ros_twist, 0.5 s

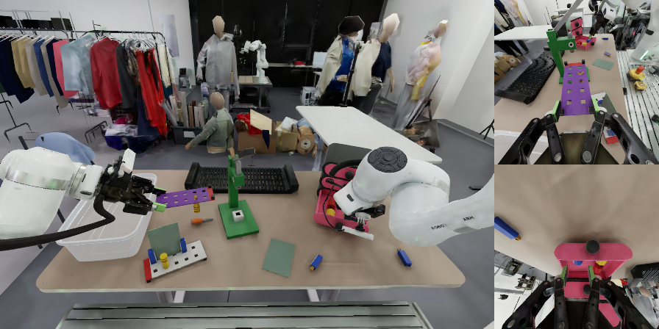R 441 -372 78, 45 -21 -87, 40 92 -2, 46. L 408 240 157, 25 -83 -49, -96 -29 0, 71. Camera -118 11 589, 86 -3 -50, -2 -100 2

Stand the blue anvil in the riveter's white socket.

right_twist: {linear: {x: -0.007, y: 0.003, z: -0.005}, angular: {x: -0.03, y: -0.10, z: 0.00}}
right_gripper: {position: 0.045}
left_twist: {linear: {x: 0.000, y: 0.000, z: 0.000}, angular: {x: 0.00, y: 0.00, z: 0.00}}
left_gripper: {position: 0.031}
